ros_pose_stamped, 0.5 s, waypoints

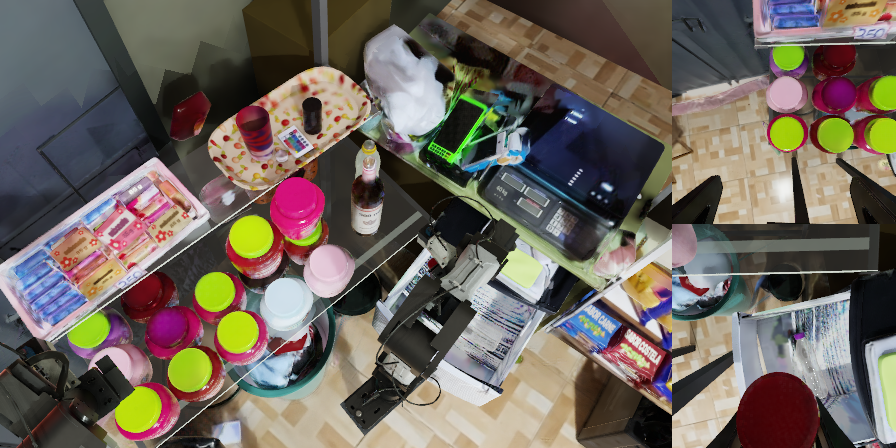R 105 -435 156, 36 -3 -93, 1 -100 3, 40. L 276 236 407, 49 1 -87, 1 -100 -1, 92. Camera -69 16 1231, 35 -29 -89, -64 -77 0
right_pose: {position: {x: 0.1046, y: -0.4348, z: 0.1560}, orientation: {x: 0.983, y: 0.006, z: 0.183, w: 0.015}}
right_gripper: {position: 0.0402}
left_pose: {position: {x: 0.2757, y: 0.2363, z: 0.4070}, orientation: {x: -0.968, y: -0.003, z: -0.251, w: 0.003}}
left_gripper: {position: 0.0922}

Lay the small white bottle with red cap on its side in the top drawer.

right_pose: {position: {x: 0.0274, y: -0.4537, z: 0.0457}, orientation: {x: 0.993, y: 0.092, z: -0.068, w: 0.006}}
right_gripper: {position: 0.0000}
left_pose: {position: {x: 0.2758, y: 0.2364, z: 0.4072}, orientation: {x: -0.968, y: -0.003, z: -0.252, w: 0.004}}
